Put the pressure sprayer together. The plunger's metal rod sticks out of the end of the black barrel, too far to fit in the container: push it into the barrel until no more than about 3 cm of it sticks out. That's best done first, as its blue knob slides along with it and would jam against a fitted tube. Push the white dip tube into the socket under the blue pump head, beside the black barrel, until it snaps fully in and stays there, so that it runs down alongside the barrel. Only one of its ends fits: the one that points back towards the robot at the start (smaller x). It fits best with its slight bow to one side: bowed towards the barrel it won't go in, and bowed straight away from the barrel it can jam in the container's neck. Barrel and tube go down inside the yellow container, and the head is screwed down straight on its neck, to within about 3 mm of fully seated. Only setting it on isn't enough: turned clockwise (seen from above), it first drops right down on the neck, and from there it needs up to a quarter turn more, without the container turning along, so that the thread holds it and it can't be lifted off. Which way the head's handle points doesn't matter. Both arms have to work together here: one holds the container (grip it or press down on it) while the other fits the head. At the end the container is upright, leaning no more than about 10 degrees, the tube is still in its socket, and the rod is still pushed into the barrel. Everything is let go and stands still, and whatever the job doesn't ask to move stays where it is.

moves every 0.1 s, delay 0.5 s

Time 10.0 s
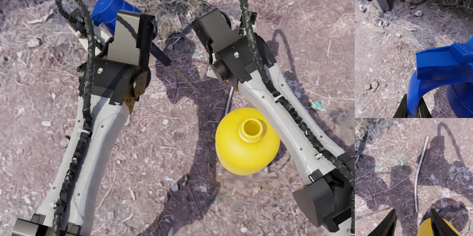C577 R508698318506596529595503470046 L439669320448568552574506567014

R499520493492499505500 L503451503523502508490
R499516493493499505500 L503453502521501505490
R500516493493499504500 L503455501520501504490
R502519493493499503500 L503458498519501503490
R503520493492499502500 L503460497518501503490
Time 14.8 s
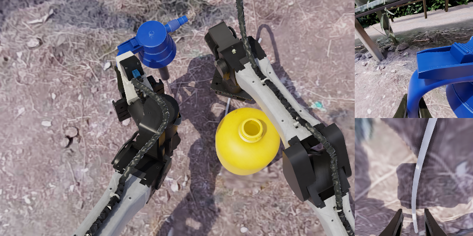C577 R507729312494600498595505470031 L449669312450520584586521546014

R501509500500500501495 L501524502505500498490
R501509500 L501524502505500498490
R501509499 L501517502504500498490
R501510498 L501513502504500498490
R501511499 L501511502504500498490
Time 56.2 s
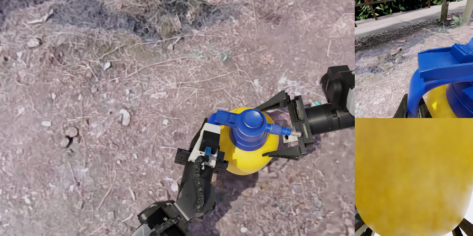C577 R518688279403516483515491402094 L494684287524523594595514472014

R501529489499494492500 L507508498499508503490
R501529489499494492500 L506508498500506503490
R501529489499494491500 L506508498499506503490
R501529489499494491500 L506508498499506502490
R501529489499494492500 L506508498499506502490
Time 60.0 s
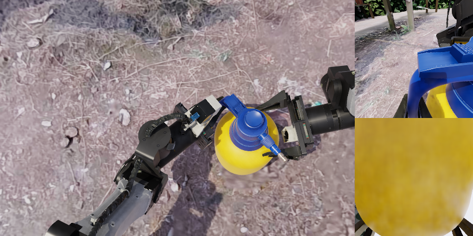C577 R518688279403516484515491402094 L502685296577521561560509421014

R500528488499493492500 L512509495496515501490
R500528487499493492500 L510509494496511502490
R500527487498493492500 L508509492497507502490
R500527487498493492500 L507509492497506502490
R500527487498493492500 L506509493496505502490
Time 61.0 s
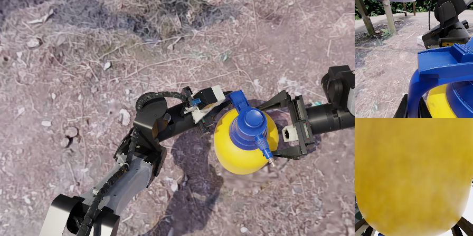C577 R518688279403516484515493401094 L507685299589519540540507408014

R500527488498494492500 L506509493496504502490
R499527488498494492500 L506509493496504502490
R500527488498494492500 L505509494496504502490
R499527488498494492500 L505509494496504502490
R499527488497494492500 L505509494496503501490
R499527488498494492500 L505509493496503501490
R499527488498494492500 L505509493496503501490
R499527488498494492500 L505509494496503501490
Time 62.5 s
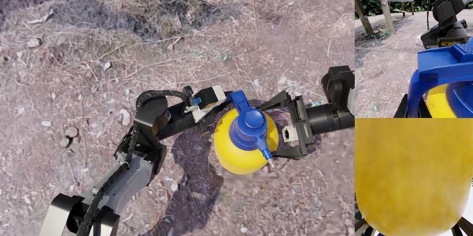C577 R518688279403516484515493401094 L507685299590520538537507408014

R500527488498494491500 L509528493492513504490
R499527488498493492500 L507528492492510504490
R499527486498493491500 L505528490492507505490
R499526485497493491500 L504527488493504505490
R499526485497493491500 L503527488493504505490
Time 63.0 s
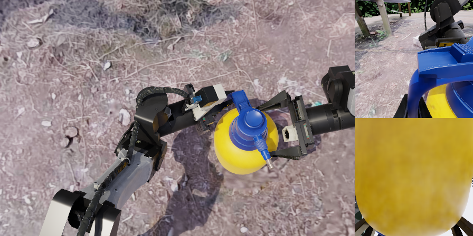C577 R518688279403516484515493401094 L508685299592519534533507406014

R499526485497493491500 L503527488493503505490
R499526485497493491500 L503527488493503505490
R498526485497493491500 L503527488493503505490
R498526485497493491500 L503527488493503505490
R499526485497493491500 L503527488493503505490
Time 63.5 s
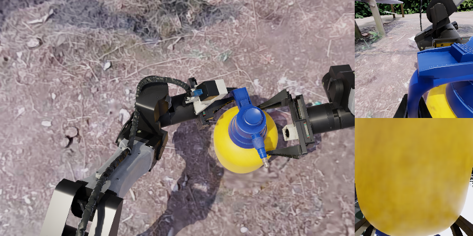C577 R519689280403516485515494401094 L509685300594518527527506404014

R499526485497493491500 L508524489493510504490
R498526485497493491500 L513520490494516502490
R498526485497493491500 L515520490494519502490
R497525484496492491500 L516519488494518502490
R497525482495492492500 L516518486494517502490
R496524482494492492500 L514518485494514502490
R495524481493492492500 L512519484494510502490
R494523481492492492500 L510519484493507503490
R494523481491493492500 L510519484493506503490
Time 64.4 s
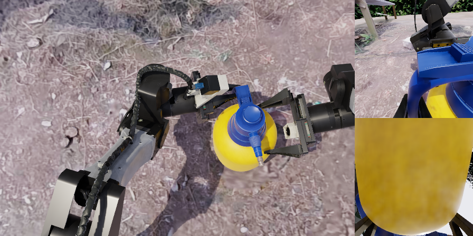C577 R519689281403517486514496401094 L511686302597517515514506401014

R494523481491493492500 L510519484493505503490
R494523481491493492500 L509519484493505503490
R494523481491493492500 L509519484493505503490
R494523481491493492500 L509519484493505503490
R494523481491493492500 L509519484493505503490
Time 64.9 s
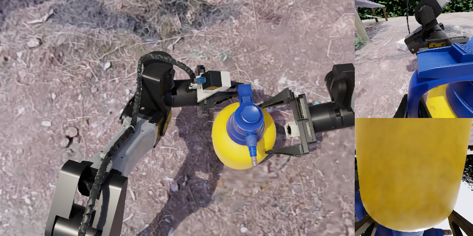C577 R520689281403518486514499401094 L512685302598517508506507400014

R497514486493495493500 L507514488495504502490
R500505490494497495500 L504510492496502501490
R504496494496500497500 L503506495498501501490
R508488498497502498500 L501502498499500500490
R516483499496505498500 L501503498
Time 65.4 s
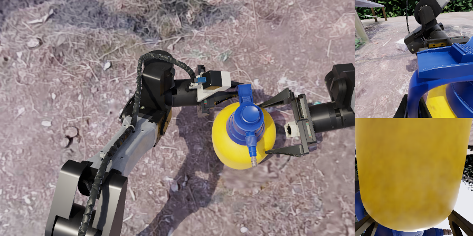C577 R520689281403518486514499401094 L512685302598517507506507400014

R521480500495507498500 L501503498
R523478502496509499500 L501504499
R520479501496508499500 L501504499
R515483499496507500500 L501504499
R512486497495506500500 L501504499
R511488497495506500500 L501504499
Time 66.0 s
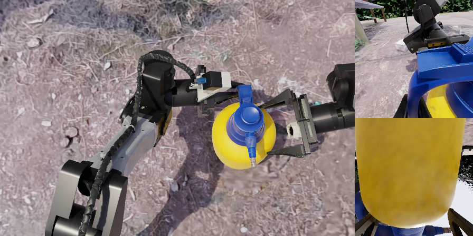C577 R521689280403520486513497401094 L513685302598516506505508400014

R511488498496505500500 L500504499
R511488498497505500500 L500504499
R511489498498505501500 L500504499
R509489498498504501500 L500504499
R506489497498503501500 L500504499
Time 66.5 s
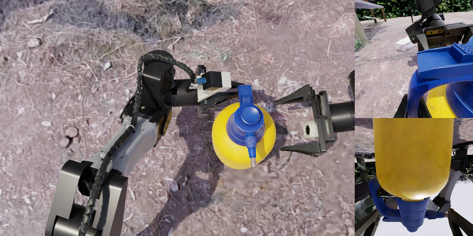C577 R528684282403522494505494400094 L513685302598516506505508400014

R503490497498503501500 L500504499
R502491497 L500504499
R502491498 L500504499
R502492499 L500504499
R502493499 L500504500
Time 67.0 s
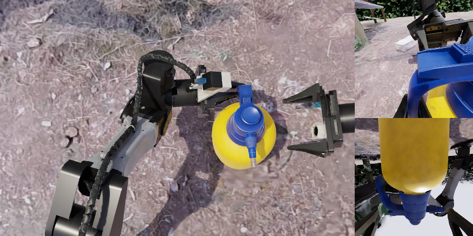C577 R531683282403523497501491400094 L513685302598516506505508400014

R502493499 L500504500
R502493499 L500504500
R502492499 L500504500
R502492499 L500504500
R502493500 L500504500
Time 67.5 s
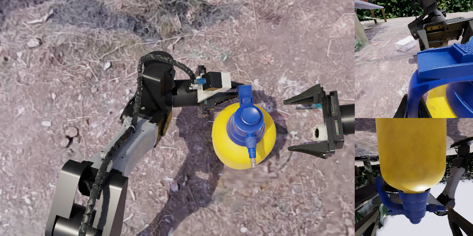C577 R531683282403523497500489401094 L513685302598516507505508400014

R502494500 L500504500
R502495500 L500503500
R502495500 L500503499
R502495500 L500503499
R502495500 L500503499
R502495500 L500503499
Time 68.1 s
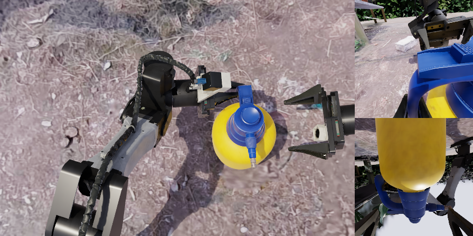C577 R532682281403523498500489401094 L513685302598516507506508400014

R502495500 L500503499
R501495500 L500503499
R501495500 L500503499
R500495500 L500503499
R500495500 L500503499
R501495500 L500503499
R501495500 L500502499
R500495500 L500502499
R500495500 L500502499499501501524
R500495500 L500503499499501501524
R501495500 L500501499500501501520
R501495500 L498495503503500499500
R500496500 L498495503503500499500
R500496500 L498495503503500499500
R500496500 L491491502503500499500
R500496500 L483487502503500499500
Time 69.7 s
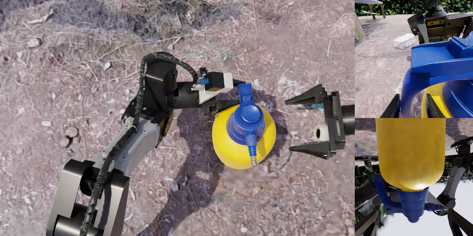C577 R532682281403523498499489401094 L513687301598518506505504400036

R500497500 L476483501503500499506
R500497501 L471479500504501499506
R500497501 L467472501505501498506
R500496501 L468466502507502496500
R500496501 L471462503509502495500
R500496501 L475460504511502495500
R500496501 L479460505512502495500
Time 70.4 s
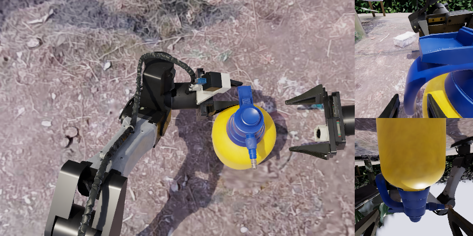C577 R532682281403523498499489401094 L510689301598521506506500400041

R500496501 L482459506512502495500
R500497501 L483459508513502495500
R500497501 L484460508513502495500
R500498501 L484460508513502495500
L484460508513501495500
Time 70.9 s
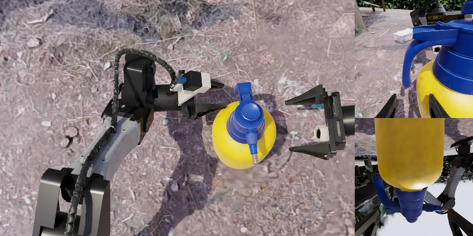C577 R532682281403523498499489401094 L501688299597522505507495400044

L485461508513501495500
L488462508513501495500
L490463508514501495500
L492464508514501495500
L492464508513501495500
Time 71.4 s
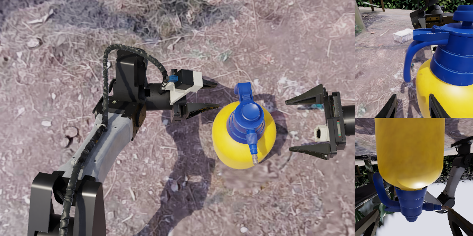C577 R532681281403523498499490401094 L498686300597522504506495400044

L492463508513501495500
L492463508513501495500
L492463509514501494500
L492463509514501494500
L492463509514500494500
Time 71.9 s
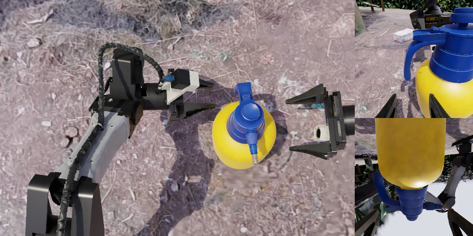C577 R532681281402522499499490401094 L497686299597522504505495400044

L492464510514500495500
L492464509514500495500
L492465509514500495500
L492465509513500495500
L492465509513500495500
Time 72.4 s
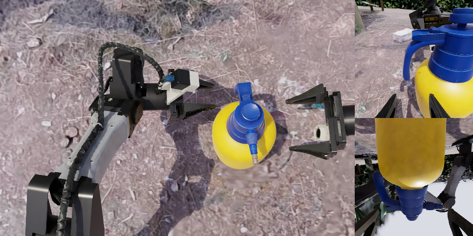C577 R532681281402522499499490401094 L497685299597522504505495400044

L492465509513500495500
L492465509513500495500
L492465509513500495500
L493468508513501495500
L496477506510501496500
L499490503505501498500
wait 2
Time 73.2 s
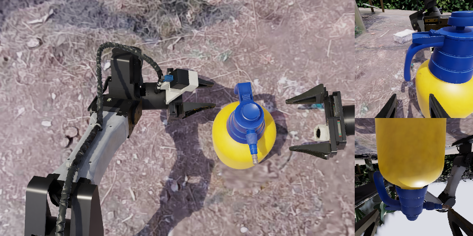C577 R532681281402522499499490401094 L496682300598521505505498400044

hold
hold
hold
hold
hold
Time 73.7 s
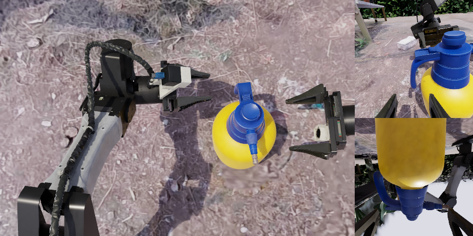C577 R532681281402522499499490401094 L495676302598517506505506400044

hold
hold
L500502500
L499502500
L500502500
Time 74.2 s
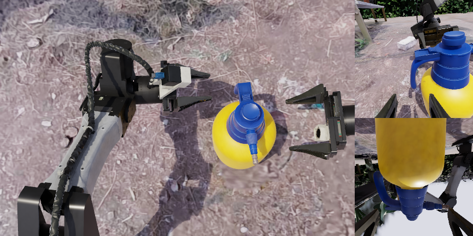C577 R532681281402522499499490401094 L495676302598517506505506400044

L500502500
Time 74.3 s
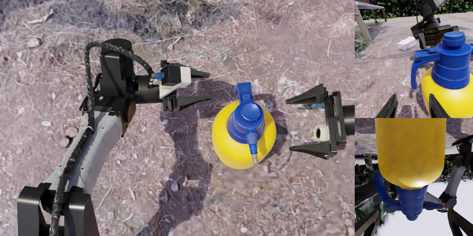C577 R532681281402522499499490401094 L495676302598517506505507400044

done
